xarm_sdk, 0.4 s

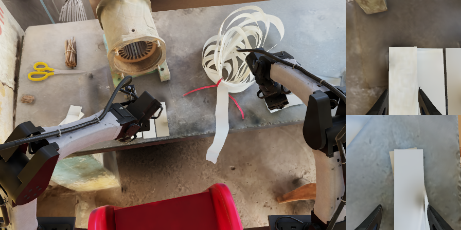R 443 -373 16, 4 -53 -85, -99 -15 5, 59. L 359 132 27, 46 7 -88, 11 -99 -2, 40. Camera -1 8 866, 41 -1 -91, -1 -100 0
right.set_servo_cartesian([443.1, -373.4, 15.8, 176.9, -31.7, -79.4])
right.set_gripper_position(544)
left.set_servo_cartesian([359.3, 131.7, 27.2, -178.7, -27.8, 5.9])
left.set_gripper_position(369)

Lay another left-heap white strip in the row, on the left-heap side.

right.set_servo_cartesian([441.7, -372.5, 13.4, 176.5, -31.2, -78.7])
right.set_gripper_position(326)
left.set_gripper_position(560)
